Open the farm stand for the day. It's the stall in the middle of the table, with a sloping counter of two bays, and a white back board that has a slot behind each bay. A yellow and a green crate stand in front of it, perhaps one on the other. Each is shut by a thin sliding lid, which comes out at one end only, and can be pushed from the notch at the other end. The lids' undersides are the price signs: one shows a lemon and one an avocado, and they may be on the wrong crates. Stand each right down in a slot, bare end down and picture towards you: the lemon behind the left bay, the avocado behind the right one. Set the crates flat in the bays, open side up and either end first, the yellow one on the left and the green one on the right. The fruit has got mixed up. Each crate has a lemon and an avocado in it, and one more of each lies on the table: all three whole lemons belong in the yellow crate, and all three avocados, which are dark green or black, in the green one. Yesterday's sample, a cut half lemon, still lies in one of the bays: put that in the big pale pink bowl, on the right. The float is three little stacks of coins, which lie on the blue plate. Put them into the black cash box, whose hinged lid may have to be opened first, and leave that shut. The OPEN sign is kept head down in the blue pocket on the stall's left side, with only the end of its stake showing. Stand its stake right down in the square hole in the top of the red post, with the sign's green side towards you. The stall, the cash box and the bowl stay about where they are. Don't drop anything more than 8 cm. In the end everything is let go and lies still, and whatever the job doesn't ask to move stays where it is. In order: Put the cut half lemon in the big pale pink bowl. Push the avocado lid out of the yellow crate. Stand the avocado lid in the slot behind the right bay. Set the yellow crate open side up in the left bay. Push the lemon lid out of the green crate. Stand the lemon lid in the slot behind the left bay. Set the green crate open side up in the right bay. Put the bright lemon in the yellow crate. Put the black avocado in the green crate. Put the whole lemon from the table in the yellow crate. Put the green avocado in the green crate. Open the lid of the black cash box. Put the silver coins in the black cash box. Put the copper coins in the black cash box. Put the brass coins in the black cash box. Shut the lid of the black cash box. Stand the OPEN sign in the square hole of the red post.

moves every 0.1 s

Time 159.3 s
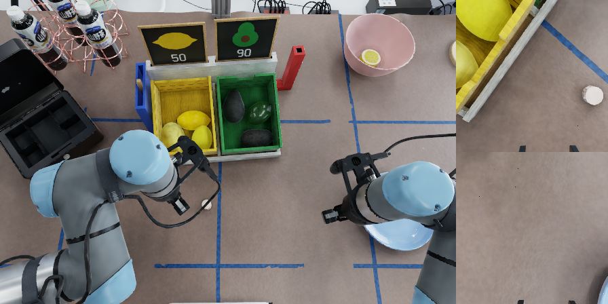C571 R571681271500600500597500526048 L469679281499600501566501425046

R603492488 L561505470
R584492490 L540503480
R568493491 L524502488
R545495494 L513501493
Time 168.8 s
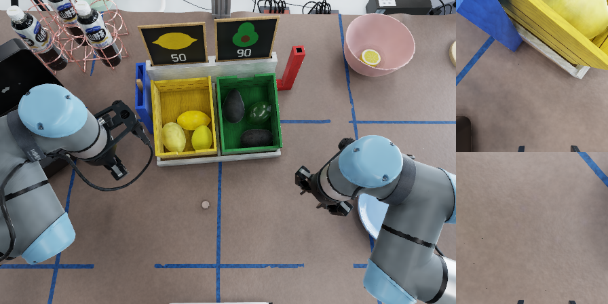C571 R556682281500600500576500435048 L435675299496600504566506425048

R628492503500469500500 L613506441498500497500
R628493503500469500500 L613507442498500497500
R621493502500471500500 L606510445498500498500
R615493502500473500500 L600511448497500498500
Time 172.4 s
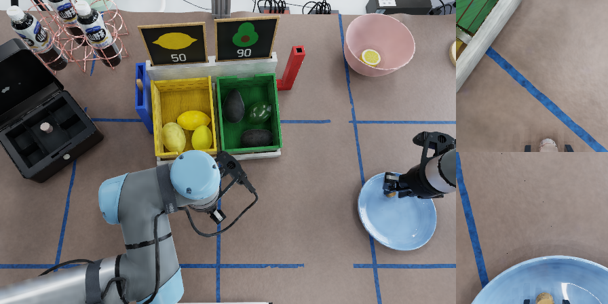C571 R609691287500600500597500474036 L486693278499600500566500425036

R500511501500500500464 L502511500500500500464
R500507501500500500464 L502506500500500500464
R499504500500500500464 L502503500500500499464
R499502500 L502501500
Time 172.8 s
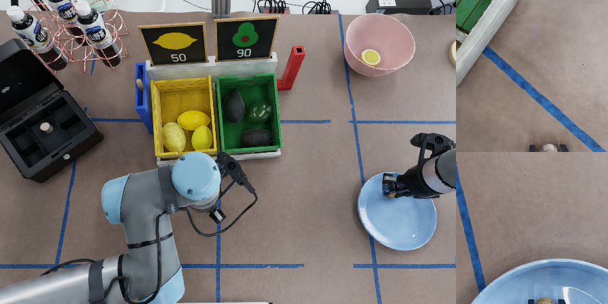C571 R609693287500600500597500474026 L487695279500600500566500424022

R499502500500500500472 L502500499500500500473
R500501500500500500475 L501501499500500500485
R500501500500500500475 L500501499500500500485
R500501500500500500475 L500501499500500500485
R500497500 L500496499
R500492500 L500491500
R495482500 L495480502
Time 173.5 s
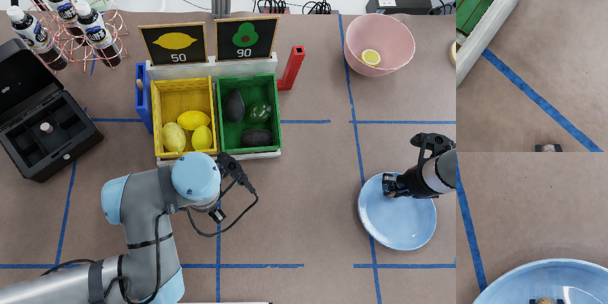C571 R609693287500600500596500474025 L487694278500600500565500424016

R491473500 L489470504
R475465499 L472462511
R460461498 L457457517
R437461497 L435458525500500501490
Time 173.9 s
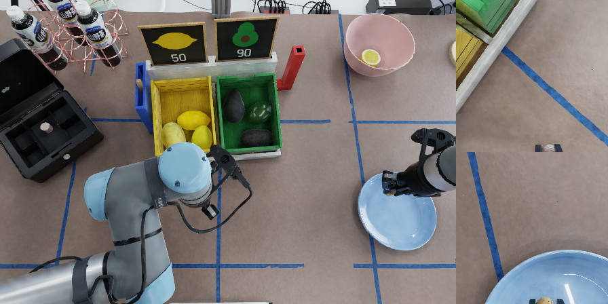C571 R604685287500600500596500474025 L482686281500600500565500424016

R418463496 L417460531
R403470494 L403466536501500502490
R393475492 L394471539
R387481491 L389476541
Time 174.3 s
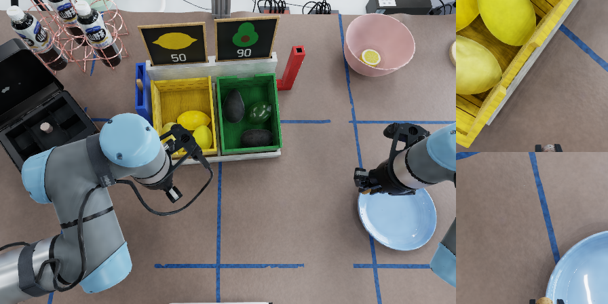C571 R582678286500600500596500474025 L460677289499600501565501424016

R384485490 L386480542
R382489490 L385484542
R381492490 L384487543
R381496490 L384490543501500500490
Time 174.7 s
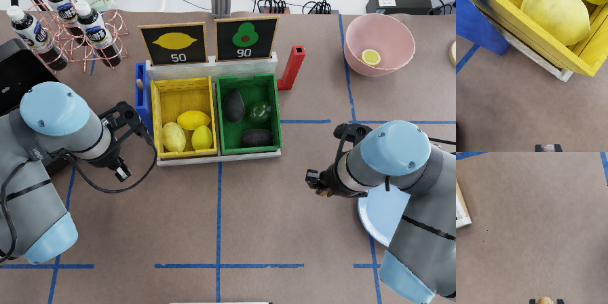C571 R554675284500600500596500474025 L432673299498600501565502424016

R380497490 L384491543
R380500491 L384493542
R380502491 L385495542
R380506491 L395502537501499501490
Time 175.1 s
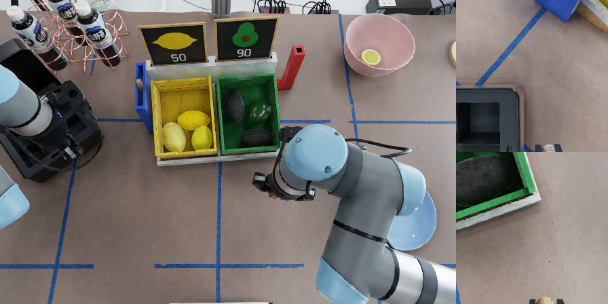C571 R526675282500600500596500474025 L405672310498600502565503424016

R381509490 L405507533
R389515490 L427516525
R398520491 L446524519
R419528492 L466531512
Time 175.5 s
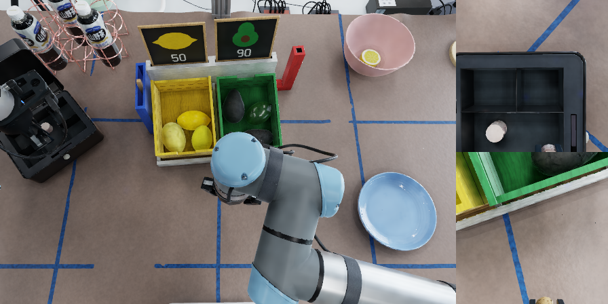C571 R499679280500600500596500474025 L386675316498600503566504425016

R436534494 L479535507
R458537495 L489534504
R475538497 L494532502
R486534498 L497525501
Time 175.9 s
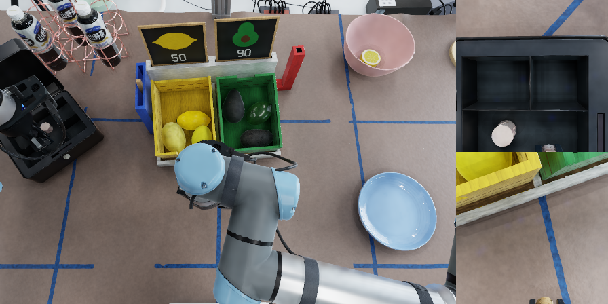C571 R488687279500600500596500474025 L382683318498600503566504425016

R493529499 L499519501
R496521499 L500512501500500500514
R498515499 L500507500500500500509
R498509499500500500514 L501504500500500500509
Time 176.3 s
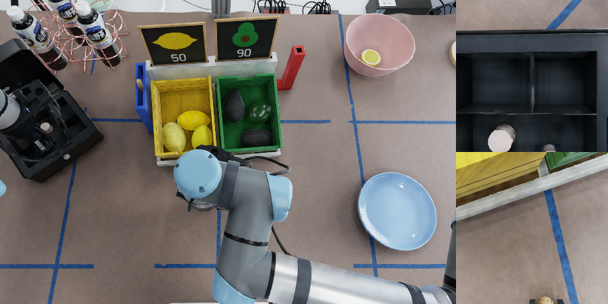C571 R487693279500600500596500474025 L382686318498600503566504425016

R498505500500500500512 L501502500500500500509
R499503500500500500512 L501502500500500500508
R499501500500499500512
R498500500500499500512
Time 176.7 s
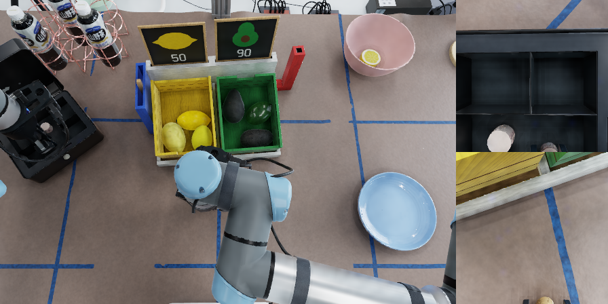C571 R487694279500600500596500474037 L382686318498600503566504425025

hold
hold
hold
hold
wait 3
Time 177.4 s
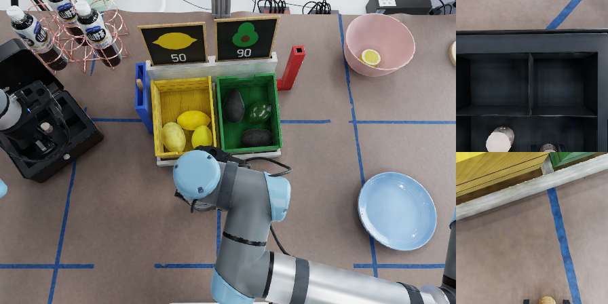C571 R486694279500600500597500474037 L382687318498600503566504425025

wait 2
R501494500 L500494500
R501488500 L500488500
R505475503504499500500 L502476499
R508464506508498501500 L504466498
R522451516518494501500 L517460492
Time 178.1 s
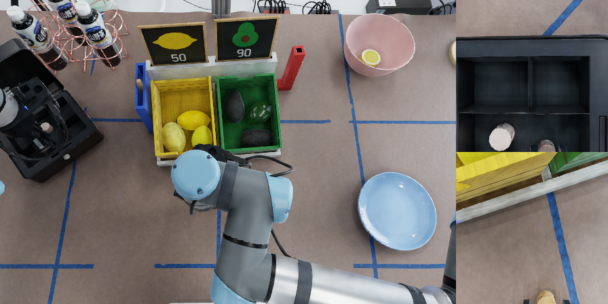C571 R486689279500600502597501475037 L383682318498600503566504425025

R534443523528491502500 L529456487
R549432533540486503500 L551459478499500500522
R560423541550483504500 L570463470499500499522
R566415547558480504500 L587472462499500499522
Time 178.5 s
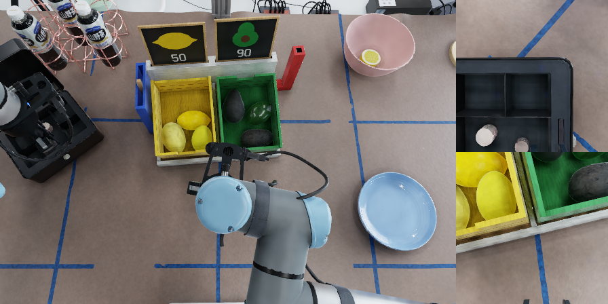C571 R497674286496595531599509487037 L393673313498600502566503425029

R569409550562479505500 L598479457499500499522
R568407549562480505500 L605486454499500499512
R567406546560481505500 L609491452
R565412540556483504500 L611496451
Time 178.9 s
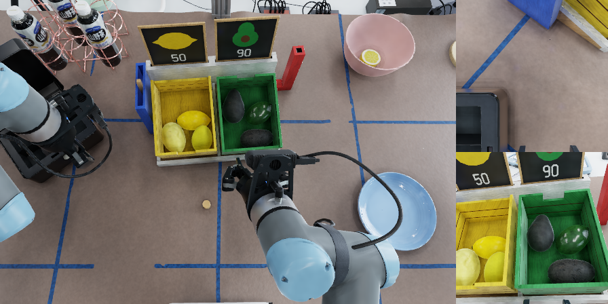C571 R512654299482567572598514512037 L418669303498600501566502425047

R563418536551485504500 L611499450
R559428531546487503500 L611503450
R556436528542489503500 L611506450
R552446525537491502500 L611512450499500499500
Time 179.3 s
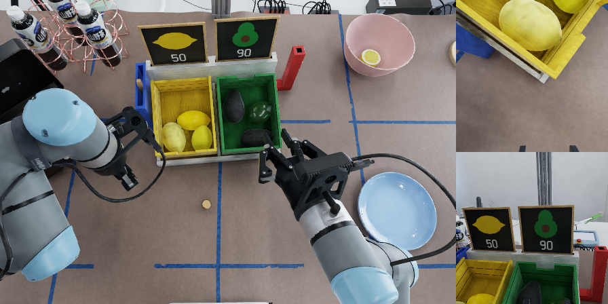C571 R524636307470533589595509529037 L445669291499600501566502425046

R549453523533492502500 L610518451
R542462519527494502500 L602523454
R534470515522495501500 L594526457
R524480510515497501500 L576526464
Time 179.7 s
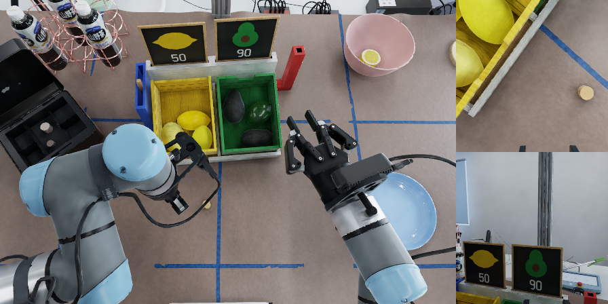C571 R533626311464513592593503536037 L467674282499600501566501425046

R516488507509498500500 L560524471
R509493504505499500500 L540518481
R505496503 L525512488
R503498502 L513506494
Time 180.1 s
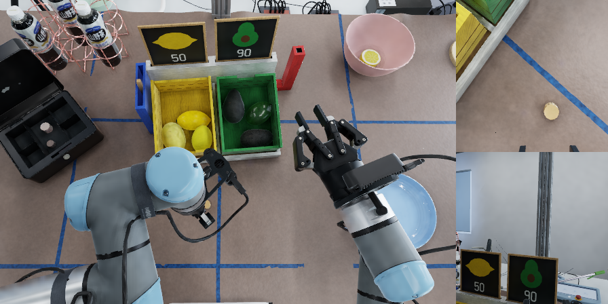C571 R536624312463506593593500537037 L481679275499600500566501425046

R502499501 L507503497
R502499501 L503501499
hold
hold
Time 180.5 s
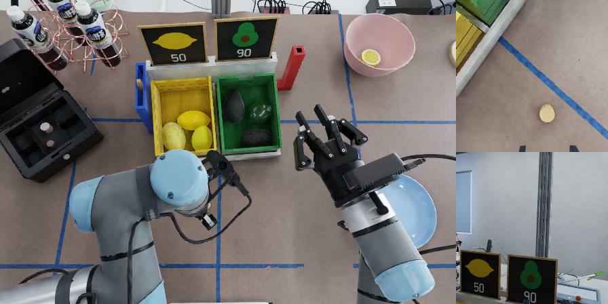C571 R537623312462505593593500538037 L482680275499600500566501425046

hold
L504504502499500499495
L507507504499500499495
L511515507499500499495
L515522511
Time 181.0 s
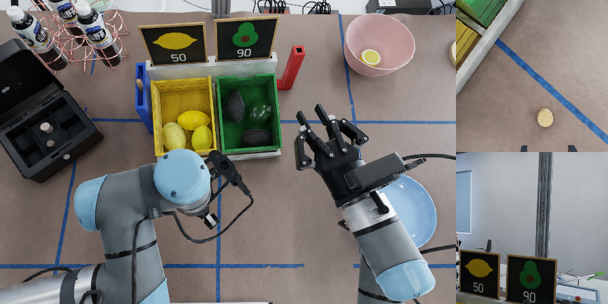C571 R537624313463505593593500538037 L483682275500600500566500425042

L515530512
L514536511
L510535509
L507532506
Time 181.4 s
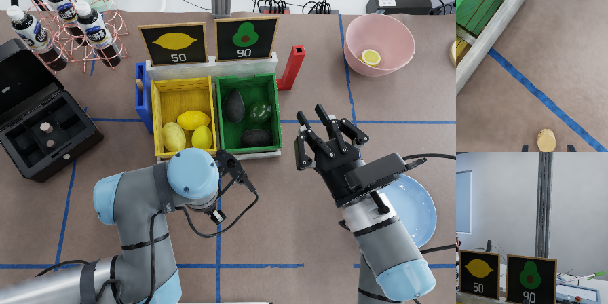C571 R537623313463505593593500538037 L487689278500600500566500425041

L504525503
L502518502
L501511501500500500460
L501506500500500500460
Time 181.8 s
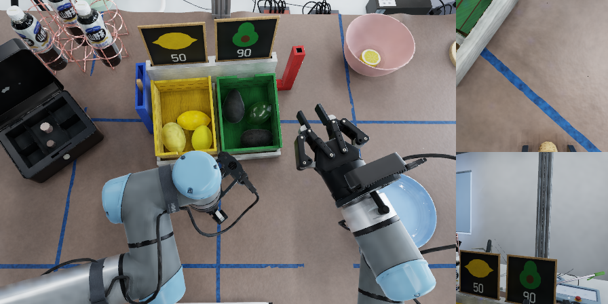C571 R537623313463505593593500538037 L487694278500600500566499425041

L501503500500500500460
hold
L500500500500500500468
L500500500500500500482
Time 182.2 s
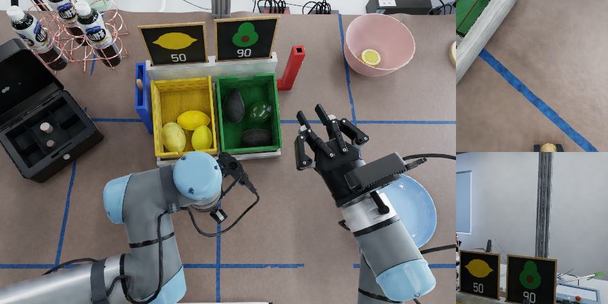C571 R537623313463505593593500538037 L488695278500600500566499425018

L499500500500500500482
L499500500500500500482
L499495500
L499490500
L494479502
L490470505
L473462513501500501490
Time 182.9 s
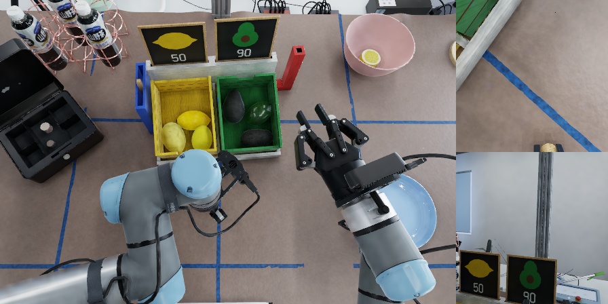C571 R537623313463505593593500538037 L487691279500600500566499425018

L458457519
L436457528
L419459535
L405465541501500501490
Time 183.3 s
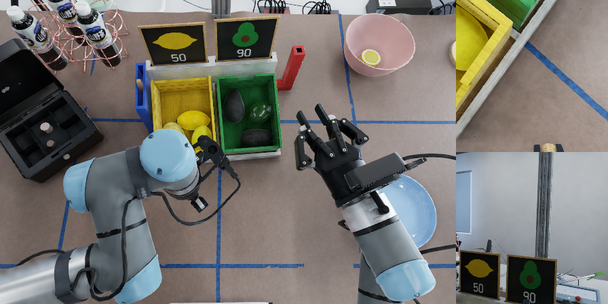C571 R537623313463505593593500538037 L474681285500600500566501425018

L396470545
L391475547
L388479547
L387483548501500501490
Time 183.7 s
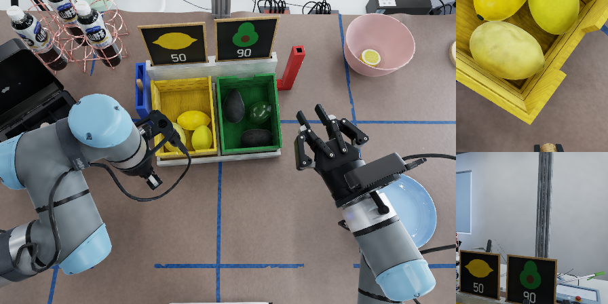C571 R537623313462505593593500538037 L449675296499600501566502425018

L386486548
L386489548
L386491548
L387493547
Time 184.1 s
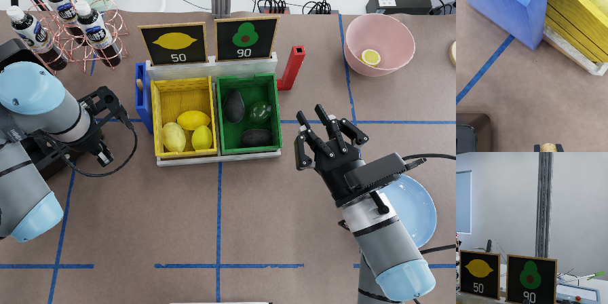C571 R537623313462505593593500538037 L422673308498600502566502425018

L387495547
L398501542
L408506537
L430516528
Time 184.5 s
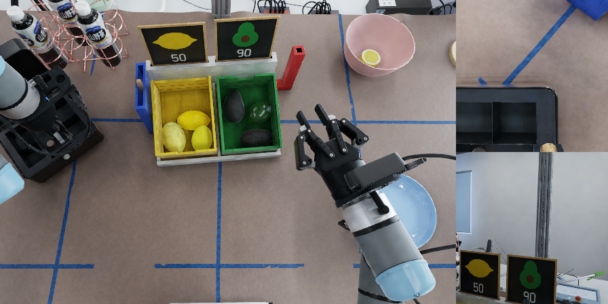C571 R537623313462505593593500538037 L398673318498600502566503425018

L448523520501500501490
L466530512
L479534507
L487532504
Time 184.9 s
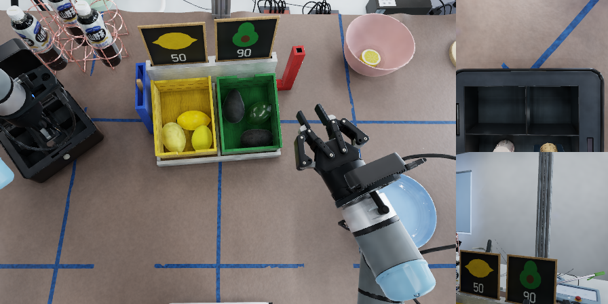C571 R537623313462505593593500538037 L388679322498600503566504425018

L493531502
L496524500
L498518500
L499511500500500500514
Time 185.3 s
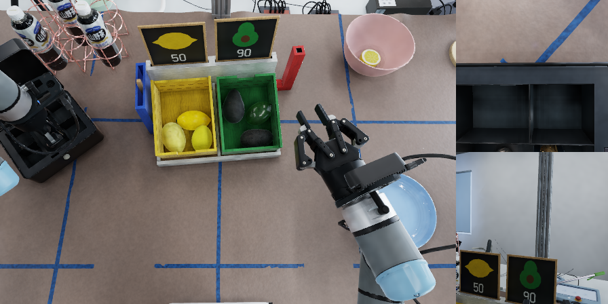C571 R537623313462505593593500538037 L387686322497600503566504425018

L499506500500500500509
L499502500500500500509
L500501500500500500509
L500500500500500500508
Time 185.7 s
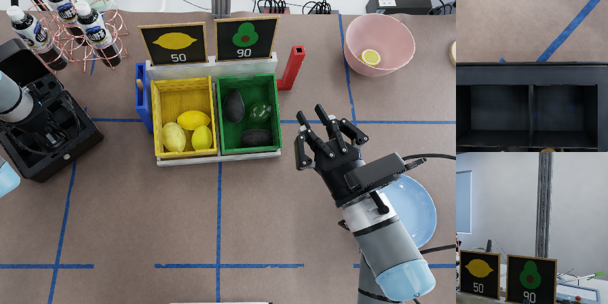C571 R537623313462505593593500538037 L387687322497600503566504425029

hold
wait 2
L500493499
L500487499
L500474499
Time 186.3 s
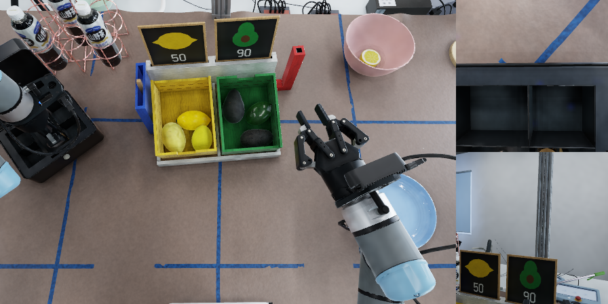C571 R537623313462505593593500538037 L387686322497600503566504425027

L499462500
L498443502499500500540
L497428504499500500540
L494411507499500499540
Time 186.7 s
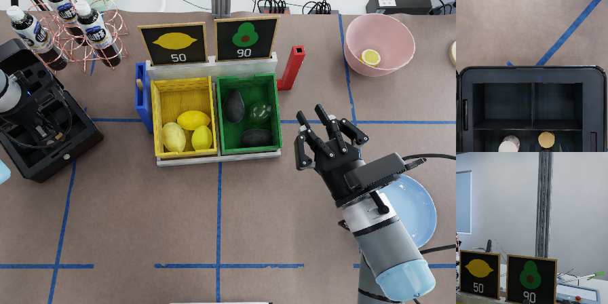C571 R537623313462505593593500538037 L387676323497600502565504425027

L492398511499500499540
L487389517500500499537
L482385522500500499522
L474390532500500499508
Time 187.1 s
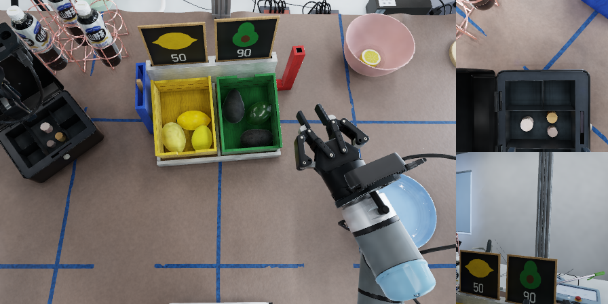C571 R537623313463505593593500538037 L385652326498600502565503424067

L466397540499500499507
L459424551
L453448558
L454485557499500498500
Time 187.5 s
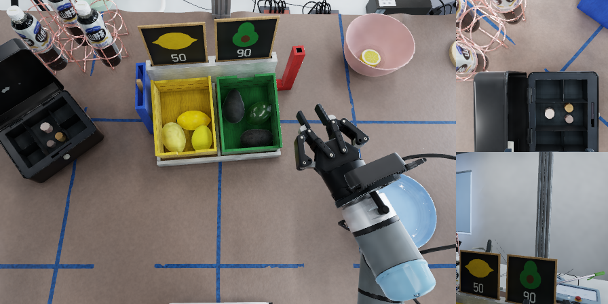C571 R537623313463505593593500538037 L375629338498600501565502424073

L456514553
L467534540
L476547529
L485546517
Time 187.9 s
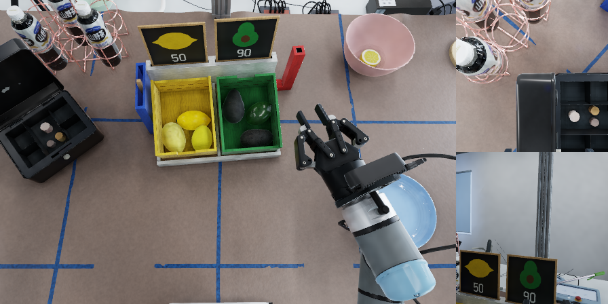C571 R537623313463505593593500538037 L367635349500600501565501424073

L492544509
L495536503
L496528501
L502519494502499503491
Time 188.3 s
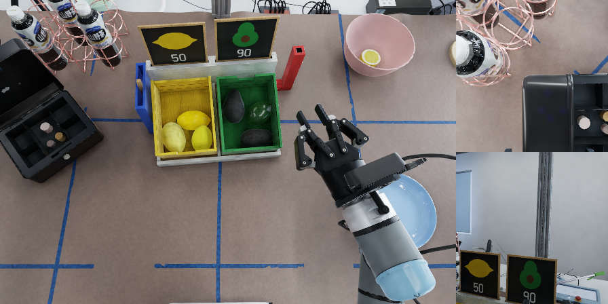C571 R537623313463505593593500538037 L365644351500600501565501424073

L507511488505500506491
L516507478511500512491
L525504469517500517490
L531504461524500523500
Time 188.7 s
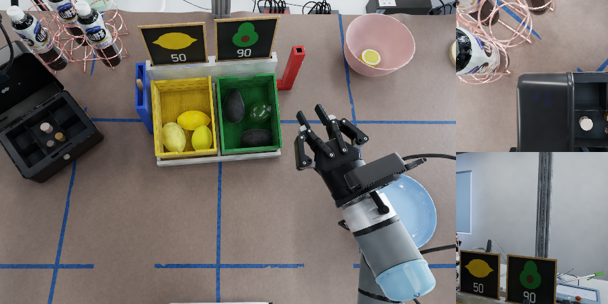C571 R537623313463505593593500538037 L369647346491599508565512425064

L536505456529499527500
L537506455534499530500
L536506455537499532500
L535510456540499533500
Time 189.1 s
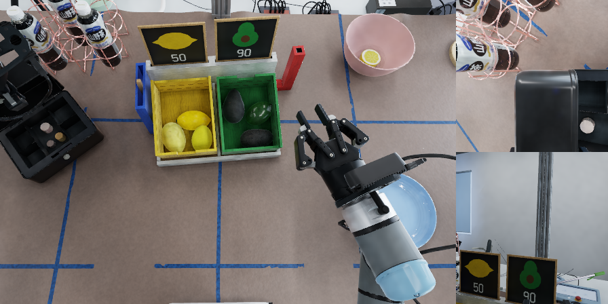C571 R537623313463505593593500538037 L377649336467588533558547433064

L535513456542499535500
L537520457541501534500
L539526458540502533500
L539532462534504528500
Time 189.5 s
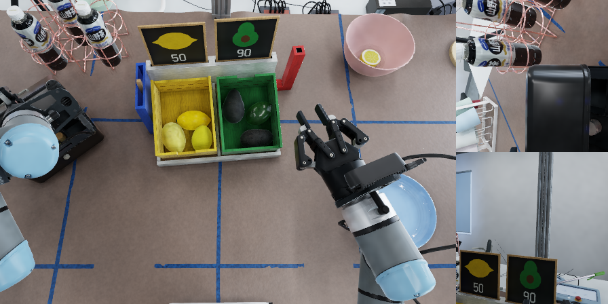C571 R537623313463505593593500538037 L384655326444560557540580455064

L538536466529506523500
L533537472521505516500
L526536477514505510500
L520531482508503506500
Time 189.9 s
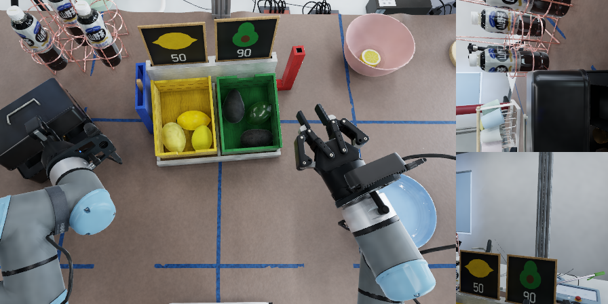C571 R537623313463505593593500538037 L392662319438539568526592471064

L515526485504502503500
L515519484502501502500
L516513482
L518506479
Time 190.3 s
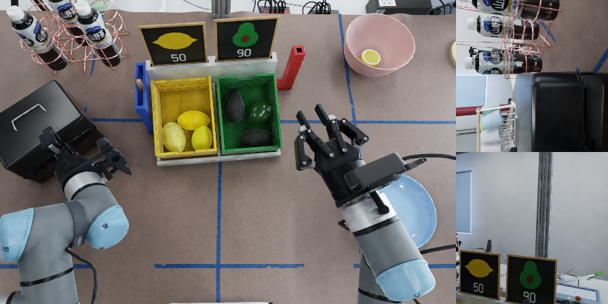C571 R537623313463505593593500538037 L396668315439535571523594473064

L520500477
L518496478
L517492481
L512493486
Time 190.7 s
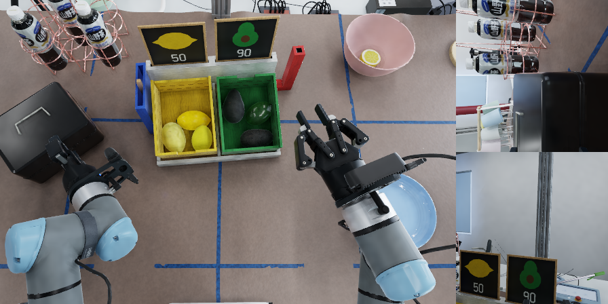C571 R537623313463505593593500538037 L401668309438535571523594474064

L507495491
L504497495
L502498498
L501498499
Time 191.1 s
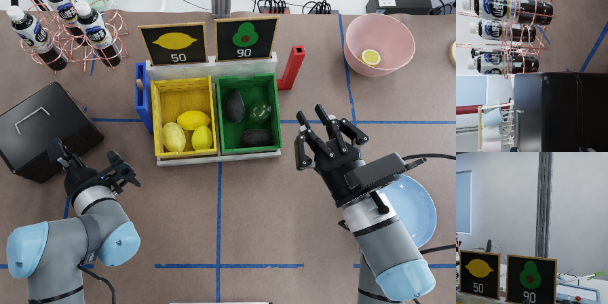C571 R537623313463505593593500538037 L402667308438535571523594474064

hold
hold
L503490502500497496467
L506481505499495491467
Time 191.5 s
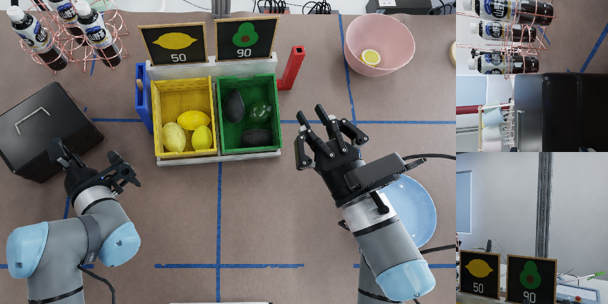C571 R537623313463505593593500538037 L403667308439535570524594474064

L514467513498490482467
L521455520497486475490
L535447530496482465476
L548442538495479458491
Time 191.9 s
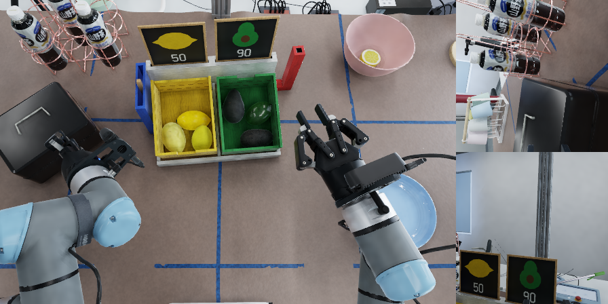C571 R537623313463505593593500538037 L407658312439548563544587475031

L562446548494477452500
L573451555494476449500
L582462561494475445500
L587472565494473442500
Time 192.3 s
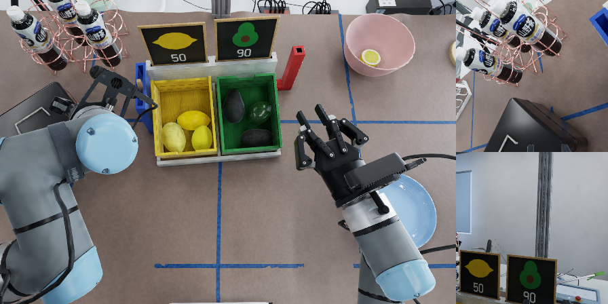C571 R537623313463505593593500538037 L423647324454574549579559485030

L582481562493474443500
L576487558493475445500
L560491546494479454500
L545494535494483462500
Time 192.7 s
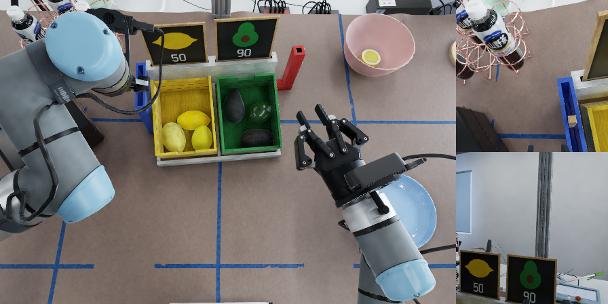C571 R537623313463505593593500538037 L441644338483591537598518502030

L529496522496488474500
L517497513497493484500
L508498507499496491500
L504499504499498496500
